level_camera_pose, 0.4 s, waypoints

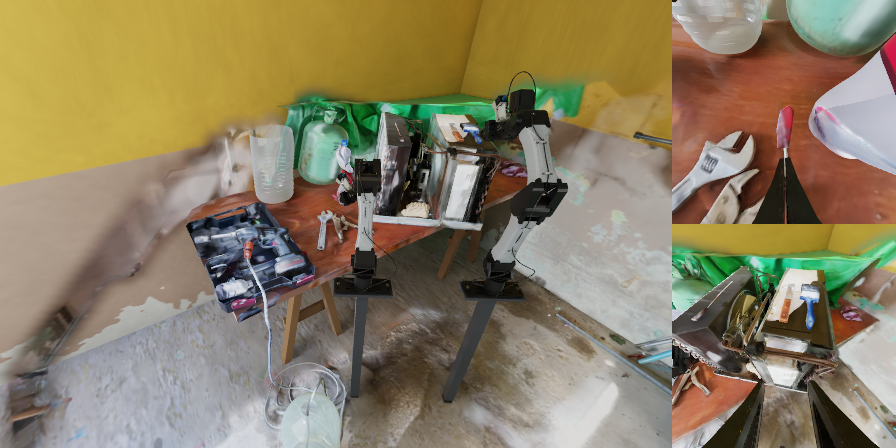R 562 407 1149, -6 48 87, 100 0 7, 46. L 33 805 1334, -53 64 56, 74 1 68, 3. Camera 874, 0 58 82, 100 -1 0
R641602537494548587600500507046 L508701583447564556574501568003

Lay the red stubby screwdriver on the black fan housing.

L506700581448565555573502568000
